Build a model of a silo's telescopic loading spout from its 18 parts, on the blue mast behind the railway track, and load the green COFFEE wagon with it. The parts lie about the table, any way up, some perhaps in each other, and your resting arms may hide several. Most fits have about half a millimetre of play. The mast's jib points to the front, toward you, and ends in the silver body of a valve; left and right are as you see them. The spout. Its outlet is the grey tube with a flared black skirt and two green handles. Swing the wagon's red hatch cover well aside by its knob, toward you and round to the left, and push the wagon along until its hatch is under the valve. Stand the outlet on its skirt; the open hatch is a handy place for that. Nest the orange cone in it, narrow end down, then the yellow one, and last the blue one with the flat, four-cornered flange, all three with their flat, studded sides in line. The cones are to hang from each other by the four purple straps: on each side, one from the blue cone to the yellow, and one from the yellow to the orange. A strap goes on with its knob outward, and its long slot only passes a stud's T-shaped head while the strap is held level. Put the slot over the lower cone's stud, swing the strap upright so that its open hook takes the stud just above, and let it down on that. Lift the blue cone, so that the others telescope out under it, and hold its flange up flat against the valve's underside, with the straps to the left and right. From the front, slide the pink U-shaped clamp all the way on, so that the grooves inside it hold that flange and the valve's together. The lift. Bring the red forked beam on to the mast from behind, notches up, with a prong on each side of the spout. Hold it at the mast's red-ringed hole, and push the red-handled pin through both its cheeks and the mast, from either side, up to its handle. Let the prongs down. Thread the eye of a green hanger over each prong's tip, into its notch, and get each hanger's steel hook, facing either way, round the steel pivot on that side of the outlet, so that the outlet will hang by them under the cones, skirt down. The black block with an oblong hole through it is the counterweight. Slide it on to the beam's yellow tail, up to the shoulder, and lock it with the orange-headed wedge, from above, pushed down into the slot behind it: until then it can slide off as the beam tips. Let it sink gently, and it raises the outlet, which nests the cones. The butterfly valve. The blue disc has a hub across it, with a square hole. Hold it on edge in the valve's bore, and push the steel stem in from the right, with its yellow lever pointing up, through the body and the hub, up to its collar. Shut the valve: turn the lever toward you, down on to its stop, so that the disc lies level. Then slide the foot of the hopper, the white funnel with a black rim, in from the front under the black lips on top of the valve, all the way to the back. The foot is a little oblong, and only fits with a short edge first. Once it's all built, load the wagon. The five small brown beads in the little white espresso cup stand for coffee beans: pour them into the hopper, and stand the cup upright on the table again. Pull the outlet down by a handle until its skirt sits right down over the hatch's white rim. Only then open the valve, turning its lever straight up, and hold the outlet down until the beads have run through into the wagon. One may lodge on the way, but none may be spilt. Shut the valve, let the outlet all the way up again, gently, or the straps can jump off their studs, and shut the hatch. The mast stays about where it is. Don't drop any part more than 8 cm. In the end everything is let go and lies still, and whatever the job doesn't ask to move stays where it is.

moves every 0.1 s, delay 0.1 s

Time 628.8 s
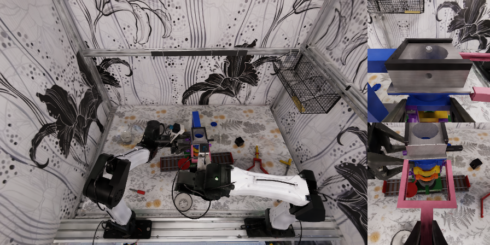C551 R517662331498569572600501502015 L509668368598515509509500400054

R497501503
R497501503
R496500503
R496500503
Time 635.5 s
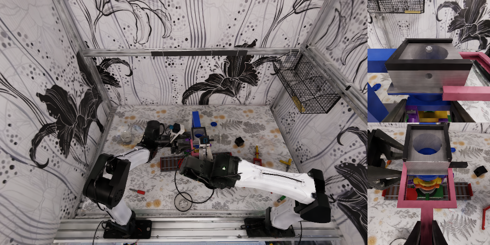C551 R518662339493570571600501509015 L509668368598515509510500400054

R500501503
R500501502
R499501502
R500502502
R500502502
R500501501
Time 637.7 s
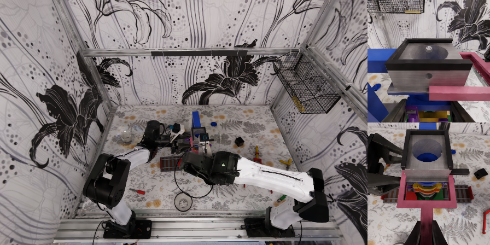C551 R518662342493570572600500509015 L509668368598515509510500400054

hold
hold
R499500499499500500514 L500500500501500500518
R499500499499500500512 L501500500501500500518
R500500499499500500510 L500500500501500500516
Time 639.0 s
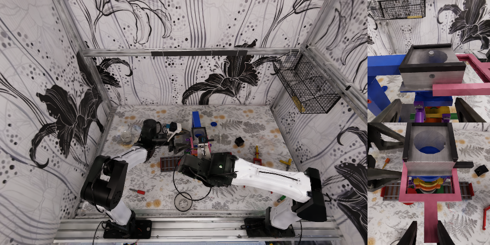C551 R517664339494571570600500509026 L505662369599511511510508401071

R506497486 L483527496488500504500
R507498485 L492557504477498508500
R506499488 L495571509472495509500
R506499493 L495571511471494509500
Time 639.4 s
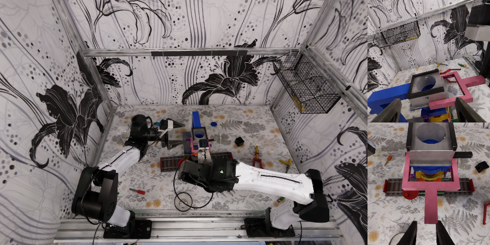C551 R517663335493572569600501509026 L501648364600504506505526403071

R507499498 L495570512471493509500
R507499500 L495570512471493509500
R507499499503500499500 L495568511472493509500
R505499499503500499473 L495560509473494508500
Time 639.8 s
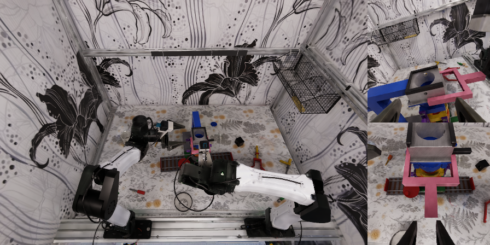C551 R518663334493571570600502508026 L500653365600506506505522403071

R503499499502500499473 L497544505478496507500
R501499500501500499490 L498528501483497505500
L499518498487499503500
L499513497489500502500
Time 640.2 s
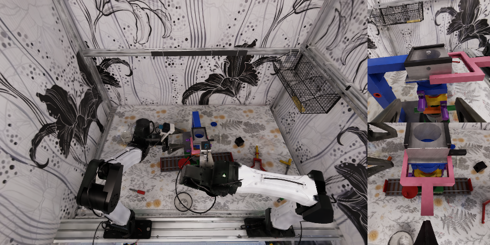C551 R519663334493570571600501508000 L500663368599512510509510401071

L500510497491500502500
R499501502 L500507497493500501500
R499501505 L500504498495501501500
R499501507 L500501498
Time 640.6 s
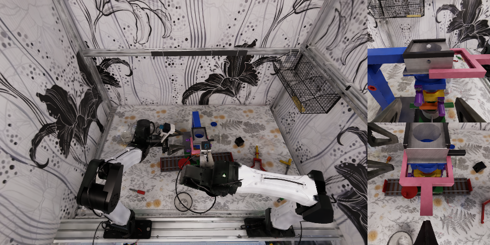C551 R519663334493570571600501508000 L499666367599514510510503401071

R498501508 L500500499
R498501509 L501497500
R497501509 L501496500
R496501509 L501496500
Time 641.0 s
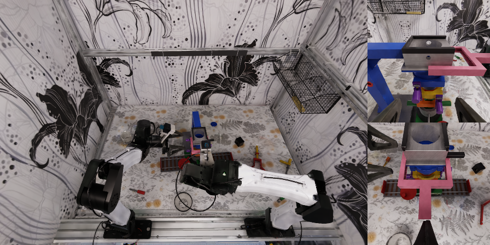C551 R519663335494570571600500508000 L499667367598515510510499400071

R496502510 L501496500
R495502511 L501496500
R495502511 L501496500
R494502508 L501496501
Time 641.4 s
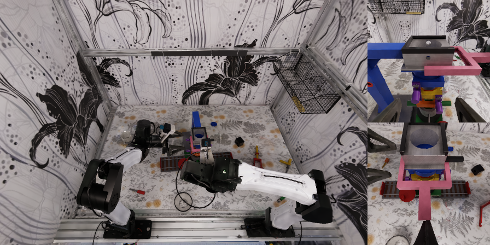C551 R520662337495569572600499508000 L499667367598515509509500400071

R494503506 L500497500
R494503504
R494503504
R494503504
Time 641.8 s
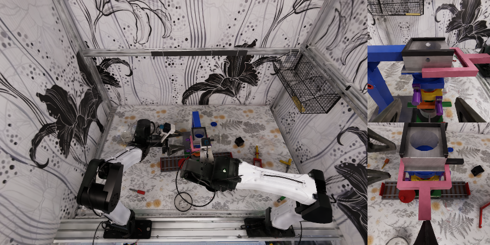C551 R520662337495569572600499508000 L499666367599515509509501400071

R494503504
R495503504
R496503502
R496503501
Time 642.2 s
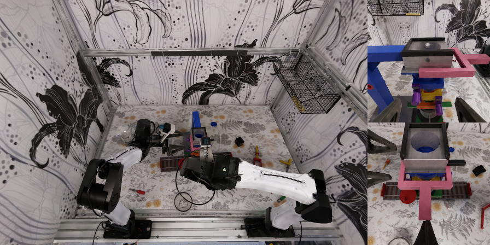C551 R519662338494570571600500508000 L499666367599514509509501400071

R497502500
hold
hold
R500498500
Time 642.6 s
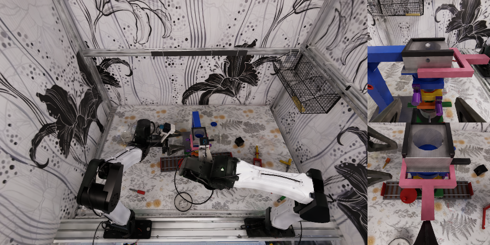C551 R518663339494570571600500509000 L499666367599514509509501400071

R500498500
R500498500
R500498500
R500498500
R500498500
R501498500
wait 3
R501499501
R502499503
R501499505
R501499506
R500498506
R499498507
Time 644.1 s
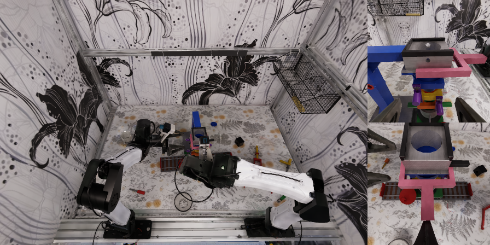C551 R519663340494571571600500509000 L499666367599514509509501400071

R498498507
R498499508
R497499508
R496500507
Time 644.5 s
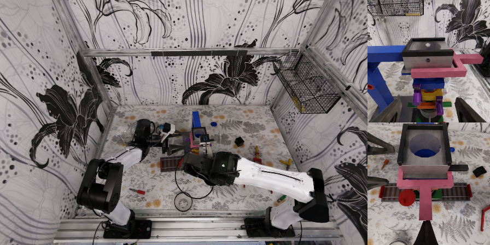C551 R519663341494571570600500508000 L499666367599514509509501400071

R496500507501499501500
R496500507
R496501506
R496501504
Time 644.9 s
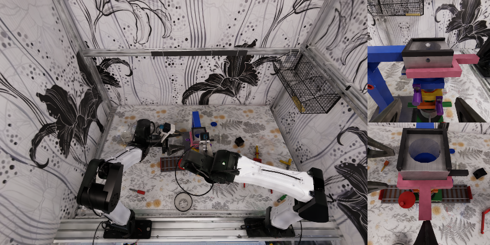C551 R519663343494571571600500509000 L499666367599514509509501400071

R496501503
R496501502
R496501502
R496501502
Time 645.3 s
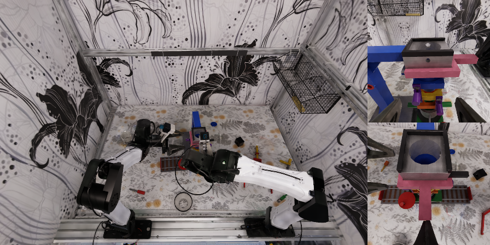C551 R519663343494571571600499509000 L499666367599514509509501400071

R496501502
R497501502
R497501502
R497501502
R497501502
R498501502
R498501502
R498500502
R499500502
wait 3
R500500497
R500500492
R501498487
R502496483
R505497484
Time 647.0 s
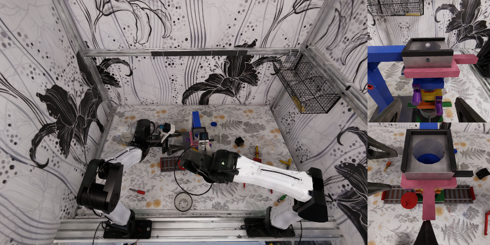C551 R517662343492570571600502509000 L499666367599514509509501400071

R509492478499500496500
R512487473499500495500
R513488475498500495500
R515492481498500494500
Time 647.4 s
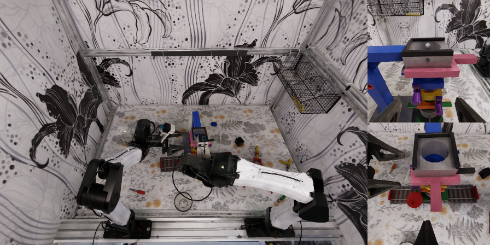C551 R515660340489568572599506509000 L499666367599514509509501400071

R518499488498501492500
R517500489498500492500
R515499489498500493500
R515499489498499493500
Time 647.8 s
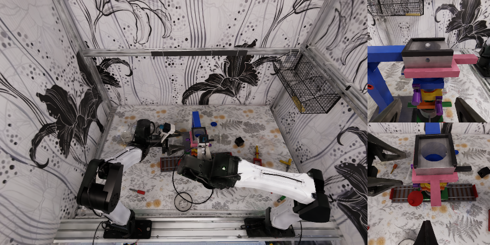C551 R516659339490568573599506508000 L499666367599514509509501400071

R514499490498499494500
R513500492498499494500
R511499495499500495500
R509498496499500497500
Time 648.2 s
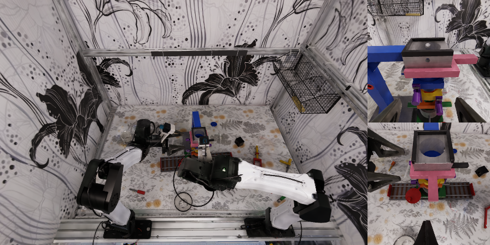C551 R517659337492569572600503509000 L499666367599514509509501400071

R506498498
R504499499
R502498500
hold
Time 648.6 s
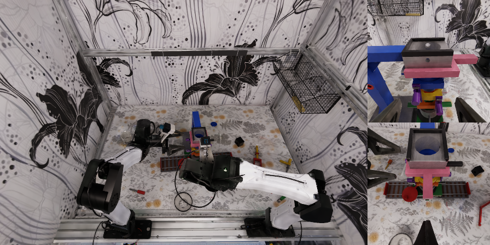C551 R519658336493570571600500509000 L499666367599514509509501400071

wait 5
L497503501493496501500
L495507502486492503500
L492510502479488505495
L490513503475485506495
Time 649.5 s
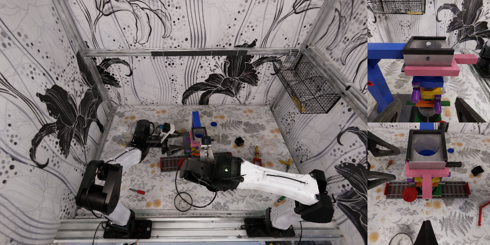C551 R519658336493570571600501509000 L498666367598516511512496401070

L488517503473484506494
L487521503471483506500
L487524502470483506500
L487523501471483506500
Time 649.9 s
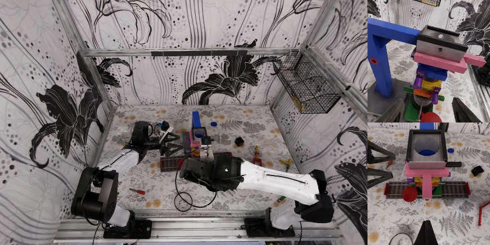C551 R519658336493570571600501509000 L495669367595524520525476406063

L486523500471482507495
L485523499472482507495
L484524497472481507495
L484525496472481506500
